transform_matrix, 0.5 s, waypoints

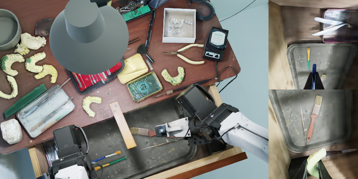R 298 -84 -17, 13 20 -97, 98 -17 10, 22. L 292 228 -26, 8 -1 -100, 100 4 8, 6. Camera 189 109 1065, 24 -8 -97, -32 -95 0
right matrix: 0.151 0.980 0.131 0.298 0.964 -0.175 0.198 -0.084 0.217 0.096 -0.971 -0.017; gripper: 0.022
left matrix: -0.034 0.996 0.079 0.292 0.999 0.035 -0.007 0.228 -0.009 0.079 -0.997 -0.026; gripper: 0.006

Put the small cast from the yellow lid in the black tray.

right matrix: 0.172 0.965 0.200 0.328 0.958 -0.211 0.195 -0.060 0.230 0.158 -0.960 -0.124; gripper: 0.017
left matrix: -0.039 0.992 0.121 0.307 0.999 0.043 -0.033 0.181 -0.038 0.120 -0.992 -0.131; gripper: 0.001
